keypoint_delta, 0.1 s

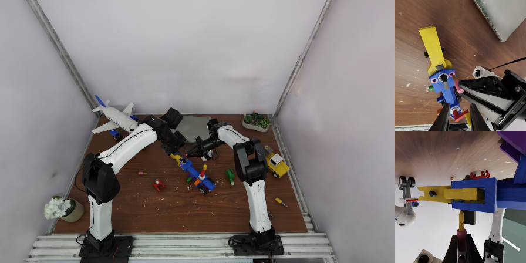R -38 778 487, -88 37 -28, 30 0 -95, 10. L -70 730 482, 35 92 16, 71 -37 59, 26. Camera 896, 0 78 63, 100 -1 0

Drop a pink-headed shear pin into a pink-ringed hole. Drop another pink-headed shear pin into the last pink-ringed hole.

R496502499504500490497500509 L500500500503498503497502497
